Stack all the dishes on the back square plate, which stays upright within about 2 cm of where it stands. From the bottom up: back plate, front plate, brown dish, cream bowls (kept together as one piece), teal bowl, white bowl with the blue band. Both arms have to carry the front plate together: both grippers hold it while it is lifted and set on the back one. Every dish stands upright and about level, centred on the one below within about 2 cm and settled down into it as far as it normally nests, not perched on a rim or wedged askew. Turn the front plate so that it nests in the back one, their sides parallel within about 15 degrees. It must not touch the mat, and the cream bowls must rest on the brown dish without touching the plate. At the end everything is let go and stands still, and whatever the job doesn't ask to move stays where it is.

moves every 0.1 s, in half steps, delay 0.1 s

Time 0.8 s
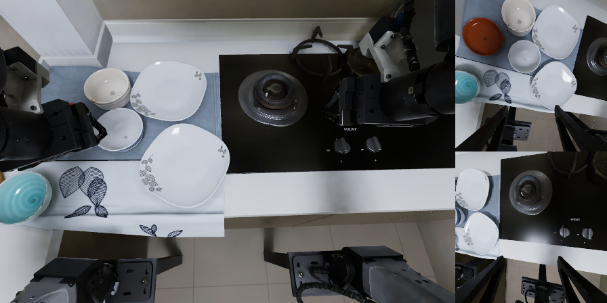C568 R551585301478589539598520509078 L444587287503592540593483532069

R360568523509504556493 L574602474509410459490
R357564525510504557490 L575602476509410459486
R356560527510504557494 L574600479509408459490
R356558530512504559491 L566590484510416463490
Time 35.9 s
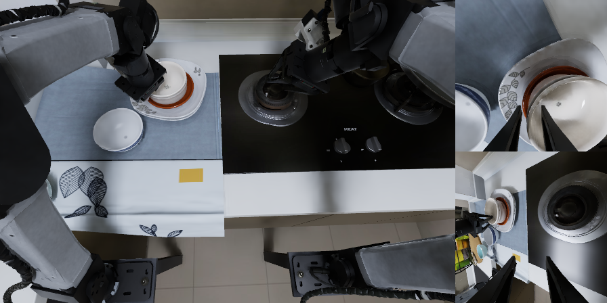C568 R528596329450581531585552501046 L450622340489597523561489579031

L491430482494502502500
L484414475
L457426440488506508500
L432438408484508512500
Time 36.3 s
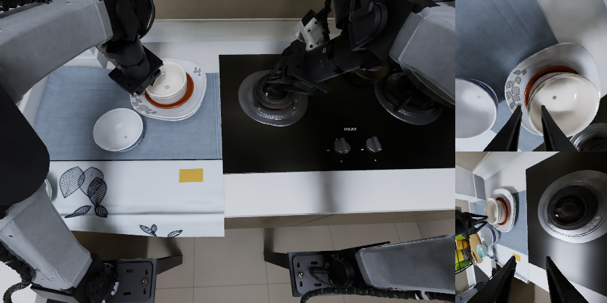C568 R528596329450581531585552501046 L449615339488597521561491579031

L405458380480512517500
L389482359476514522500
L383498354474516526500
L384500358474518526500
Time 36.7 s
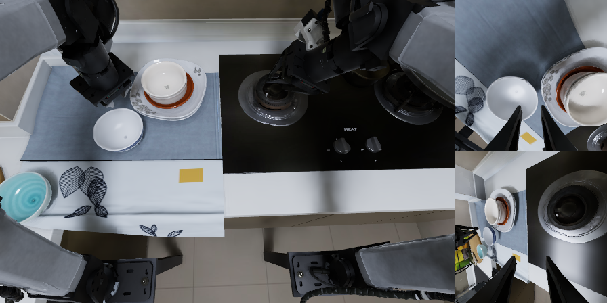C568 R528596329450581531585552501046 L435610323482597513563501578031

L386498366477522527500
L385496367477522527500
L387502371477524527500
L388508377477524527500
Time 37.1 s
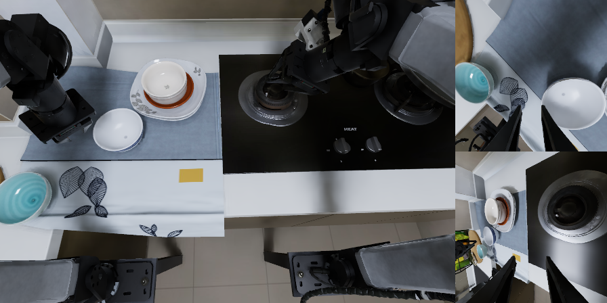C568 R528596329450581531585552501046 L418611304472596504565516574031

L407526398481522522500
L422540419484522520500
L452536455490518514500
L468524480496516509500
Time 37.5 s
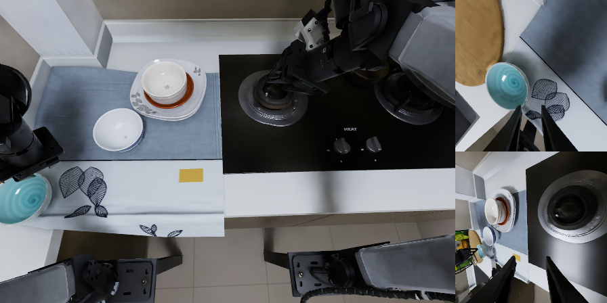C568 R528596329450581531585552501046 L402616283463593494567531567031

L482504502503512508500
L490498504503508505500
L496496500502504503500
L498496497
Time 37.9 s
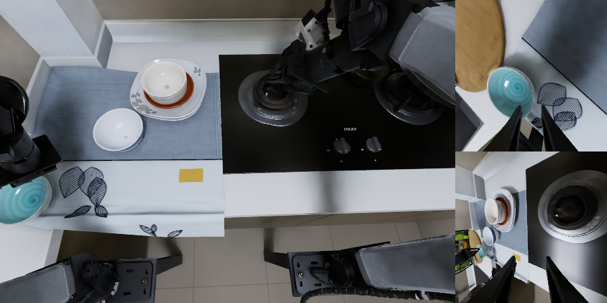C568 R528596329450581531585552501046 L399619283461592495570533563031

L498496494
L498496494
L500498493
L501498494
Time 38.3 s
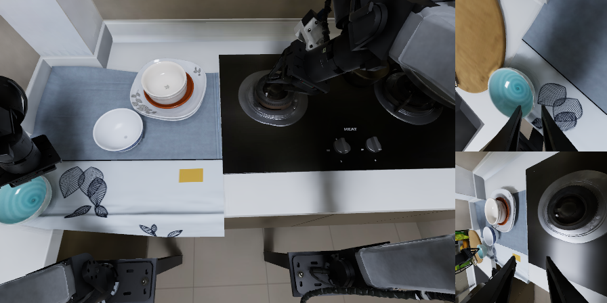C568 R528596329450581531585552501046 L399618283460592496570533563031

L500500496
hold
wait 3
L493520497
L488538496
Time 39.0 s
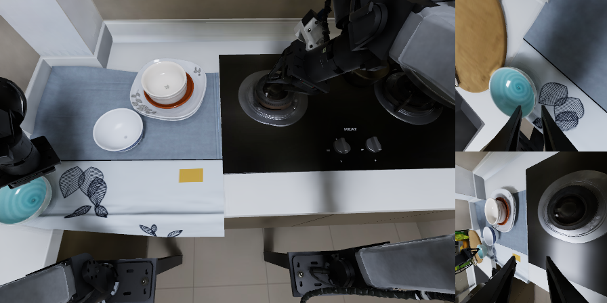C568 R528596329450581531585552501046 L398618282460591496570534563031

L491550496
L493552504
L496542512
L496532512
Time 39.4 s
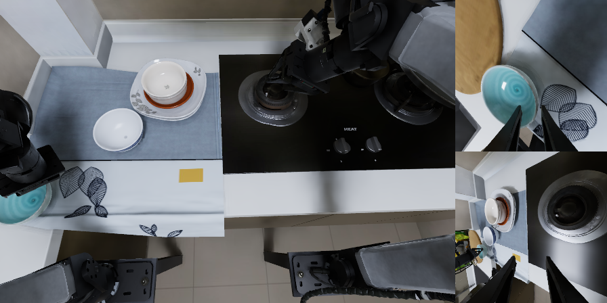C568 R528596329450581531585552501046 L398625280460591495570534563031

L495518515503502501489
L498512511501500502489
L499510506500500500493
L499510503
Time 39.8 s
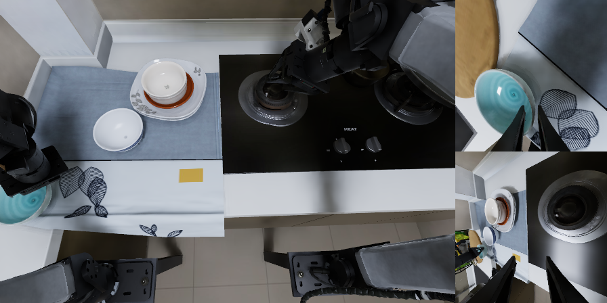C568 R528596329450581531585552501046 L397627281459591497570534563021

L501510502
L501510502
L501508502497500499479
L501506502499500498479
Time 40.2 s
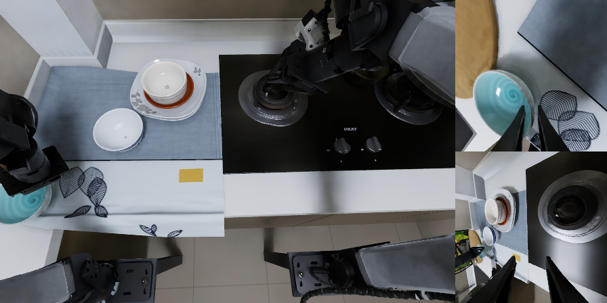C568 R528596329450581531585552501046 L397628281459591496570534563015

L501502502500500500493
L501498502500500500493
L501498502500500500493
L500486500
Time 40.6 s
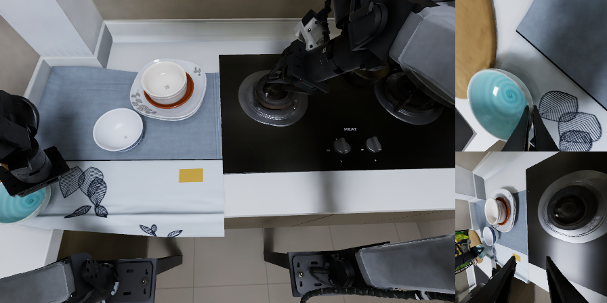C568 R528596329450581531585552501046 L397628281459591496570534563008

L500474500
L508436505500506500493
L512398511503510501493
L530366528506526501493
L550358534506538501493
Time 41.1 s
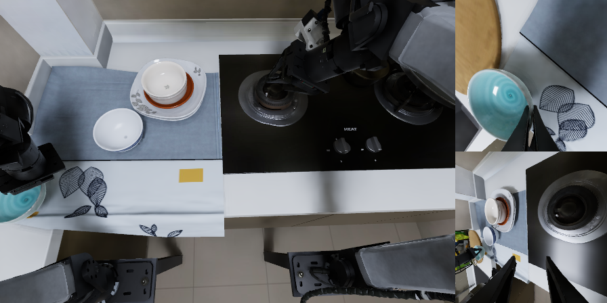C568 R528596329450581531585552501046 L398621282459591496571534561008

L577386539499550498493
L592416541493554497493
L603446550492556498493
L606460563494554499493
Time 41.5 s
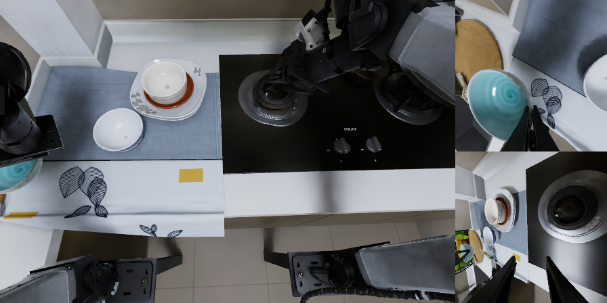C568 R528596329450581531585552501046 L409604291459591509584534542008

L606472573496554500493
L603474579497552499493
L599472581500554500493
L599470584502554499493
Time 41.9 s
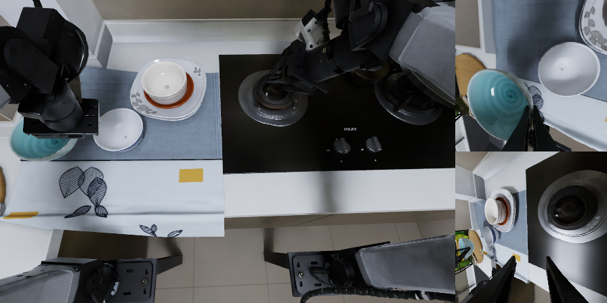C568 R528596329450581531585552501046 L427602303464592517593534514008

L600470586504556500493
L601470588504556500493
L600468590506558498493
L599466596505558497493
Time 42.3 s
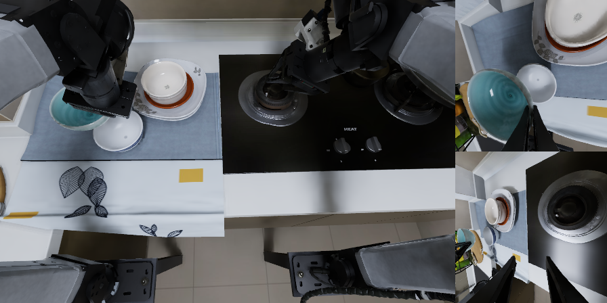C568 R528596329450581531585552501046 L442600315469592525593534487008

L600466598507560496493
L600466598507560496493
L596482591505558497493
L591494587505556497493
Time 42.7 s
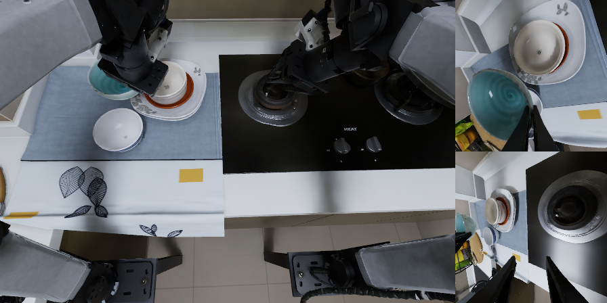C568 R528596329450581531585552501046 L455598327477592532588533465008

L577520572505544497493
L565536561507536496493
L548526545508524495493
L536512539511516495493
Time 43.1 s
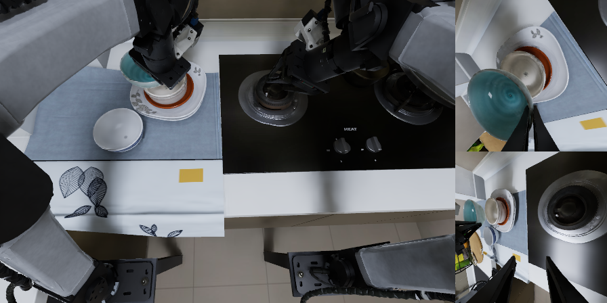C568 R528596329450581531585552501046 L466604338485593533577532445008

L525496529511510495493
L520490520511508495493
L517490515508506495493
L516490514507506496493
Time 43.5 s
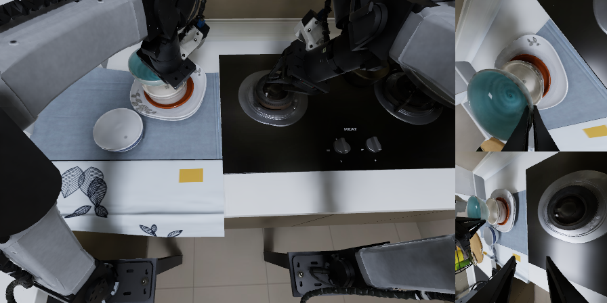C568 R528596329450581531585552501046 L468606340486593535575533443008

L515488512507506496493
L515488512507506496493
L515488512507504496493
L511490510505502497493
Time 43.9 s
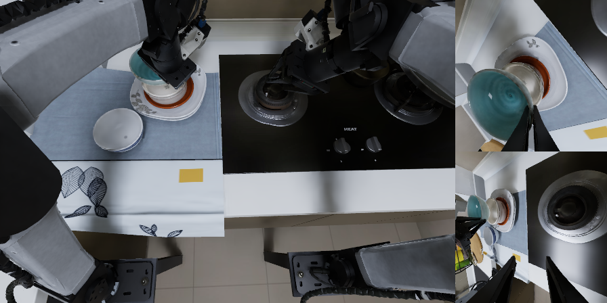C568 R528596329450581531585552501046 L469606341488592537574533442008

L507492507
L503492505
L500492504
L500492504
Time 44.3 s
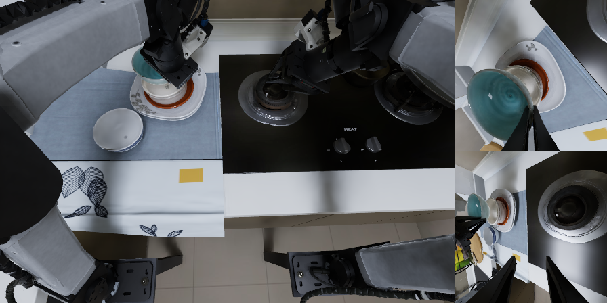C568 R528596329450581531585552501046 L470606341489592538574533442008

L500492504
L499494503
hold
hold
hold
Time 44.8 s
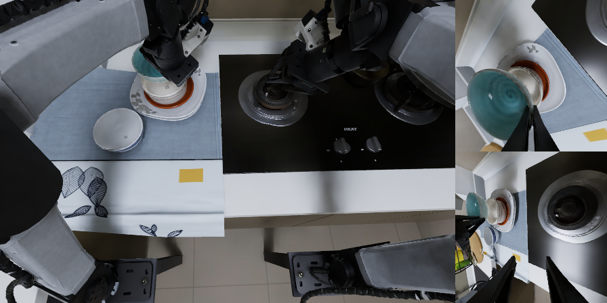C568 R528596329450581531585552501046 L470605342489592539574533442008

L499510498501500497493
L499520498498500494493
L501532497
L498542494
L498544494
L497542495
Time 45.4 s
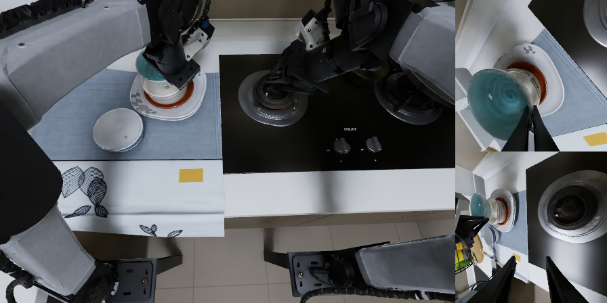C568 R528596329450581531585552501046 L471608342491592539575532441008

L497536499
L497534499
L498532497
L497534492496500500493
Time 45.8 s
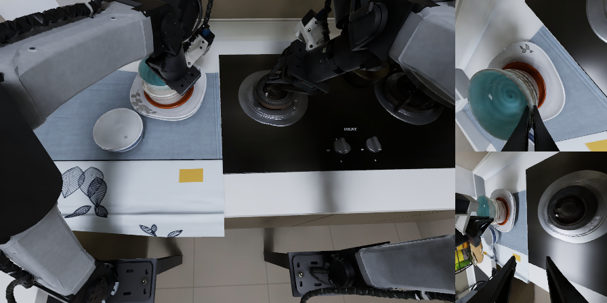C568 R528596329450581531585552501046 L472612342492592539575531441008

L498540485490500499493
L500548481486500497493
L500546481486500497493
L500546481487500499493
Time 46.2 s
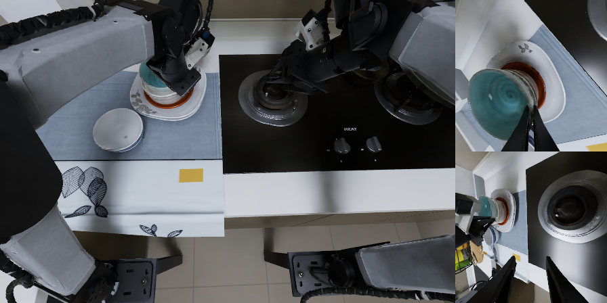C568 R528596329450581531585552501046 L471614342492592539575531441008

L499534484490500499521
L498522489496500500521
L498516489496500500517
L498512485491500501500
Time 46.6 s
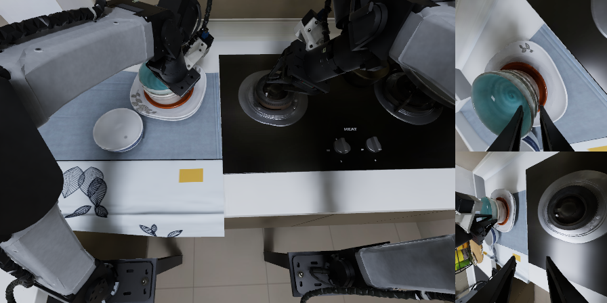C568 R528596329450581531585552501046 L471614343492592539575531442027

L499488477490500499500
L501464476491500501500
L489450460491498501500
L476446444491494501500
